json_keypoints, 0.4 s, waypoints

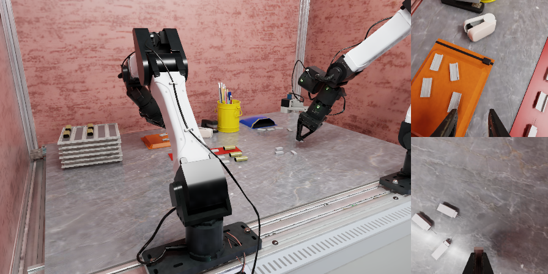R 319 -209 44, 38 19 -91, 45 -89 0, 9. L 534 172 73, 25 -62 -75, -94 -34 -3, 37. Camera -370 485 360, 85 -42 -32, -44 -90 0
{"right": {"points": [273.4, -232.4, 152.5, 312.3, -196.2, 44.0, 325.1, -221.7, 43.8]}, "left": {"points": [504.7, 246.0, 162.2, 507.5, 162.4, 71.6, 560.8, 181.4, 73.4]}}

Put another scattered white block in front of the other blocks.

{"right": {"points": [269.1, -234.4, 170.3, 308.5, -201.2, 61.3, 318.7, -221.4, 61.2]}, "left": {"points": [518.6, 258.2, 163.7, 524.5, 170.4, 77.1, 577.9, 193.1, 77.1]}}
